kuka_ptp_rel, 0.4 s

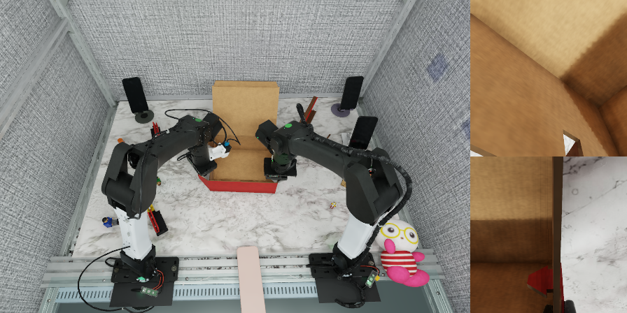R joints 35 102 78 -66 0 39, 264 -121 83, -1 -1 -100, -7 -100 1, 5. L joints -29 110 84 -65 0 26, 308 134 67, -2 1 -100, -82 -57 1, 4. Camera -144 30 856, 55 -1 -84, -2 -100 0

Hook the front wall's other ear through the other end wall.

R: PTP_REL {A1 -0.01, A2 0.00, A3 0.00, A4 -0.06, A5 0.01, A6 -0.01}
R: GRIP(0.0)
L: PTP_REL {A1 -0.02, A2 0.22, A3 0.28, A4 -0.27, A5 0.00, A6 -0.01}
L: GRIP(12.7)
